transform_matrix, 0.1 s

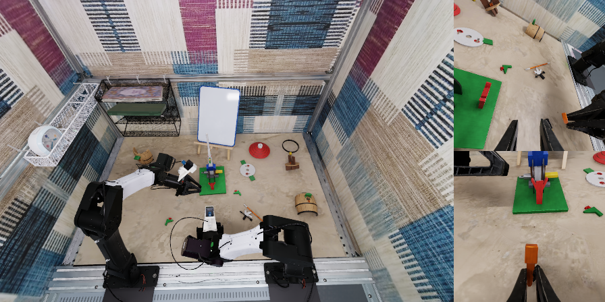R 191 11 69, 85 11 -51, 8 -99 -8, 7. L 311 58 121, -12 -92 -37, -89 -7 45, 25. Camera -107 -65 902, 62 -1 -78, -2 -100 -1
right matrix: 0.513 0.077 0.855 0.191 -0.026 -0.994 0.105 0.011 0.858 -0.076 -0.508 0.069; gripper: 0.007
left matrix: 0.439 -0.890 -0.119 0.311 -0.384 -0.066 -0.921 0.058 0.812 0.450 -0.371 0.121; gripper: 0.025

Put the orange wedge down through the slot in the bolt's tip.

right matrix: 0.346 0.092 0.934 0.200 -0.044 -0.993 0.114 0.011 0.937 -0.080 -0.340 0.082; gripper: 0.000
left matrix: 0.533 -0.824 -0.192 0.271 -0.460 -0.093 -0.883 0.055 0.710 0.559 -0.428 0.118; gripper: 0.024
